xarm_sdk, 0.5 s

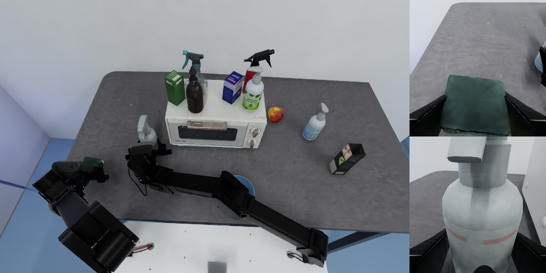R 383 273 58, 96 17 -20, 18 -98 1, 63. L 249 448 95, 87 1 -49, 1 -100 0, 58. Camera -125 41 845, 56 1 -83, 3 -100 1
right.set_servo_cartesian([382.6, 273.3, 58.4, 178.4, -78.5, 11.8])
right.set_gripper_position(580)
left.set_servo_cartesian([249.0, 448.5, 95.4, -179.6, -60.4, 0.5])
left.set_gripper_position(532)

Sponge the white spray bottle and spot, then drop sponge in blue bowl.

right.set_servo_cartesian([383.4, 267.5, 45.7, 178.7, -79.3, 9.5])
right.set_gripper_position(208)
left.set_servo_cartesian([248.9, 448.5, 95.5, -179.6, -60.4, 0.4])
left.set_gripper_position(168)
